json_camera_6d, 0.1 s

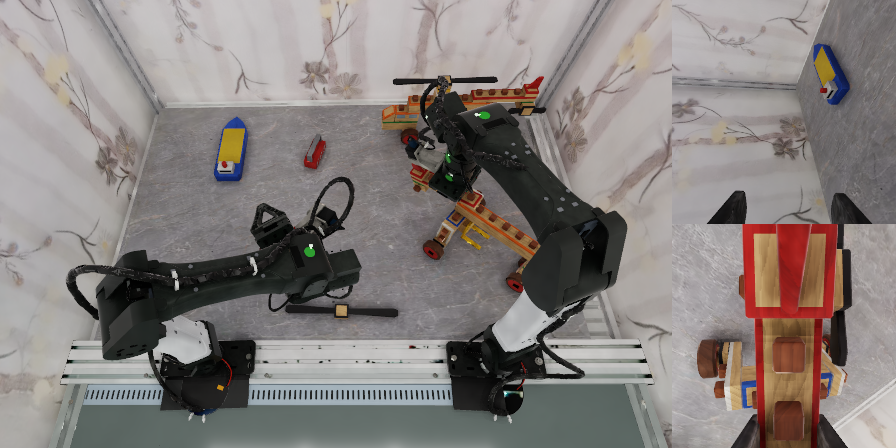R 248 -75 823, 16 29 94, 61 -78 13, 31. L -132 -13 743, -42 -65 63, 24 59 77, 49. Camera 879, -2 -47 -88
{"right": {"position": [0.248, -0.075, 0.823], "rotation": [-0.777, -0.550, 0.304, 0.607, -0.783, 0.134], "gripper": 0.031}, "left": {"position": [-0.132, -0.013, 0.743], "rotation": [0.874, -0.476, 0.095, 0.240, 0.594, 0.767], "gripper": 0.049}}

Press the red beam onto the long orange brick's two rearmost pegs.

{"right": {"position": [0.262, -0.074, 0.828], "rotation": [-0.763, -0.557, 0.328, 0.614, -0.782, 0.103], "gripper": 0.000}, "left": {"position": [-0.132, -0.013, 0.743], "rotation": [0.874, -0.476, 0.096, 0.239, 0.594, 0.768], "gripper": 0.049}}
